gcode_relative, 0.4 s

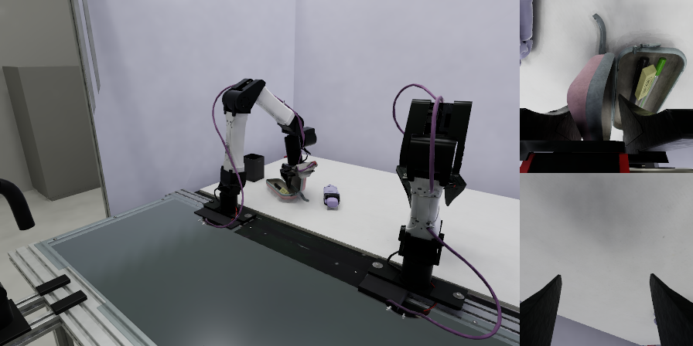R 214 -263 134, 40 21 -89, -66 74 -13, 93. L 293 232 35, 1 -21 -98, -87 48 -11, 47. Camera -708 -440 511, 72 61 -34, 65 -76 0

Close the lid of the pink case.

T2 G91 G1 X-2.7 Y-1.1 Z7.1 A-7.1 B-12.9 C0.3 S46.4
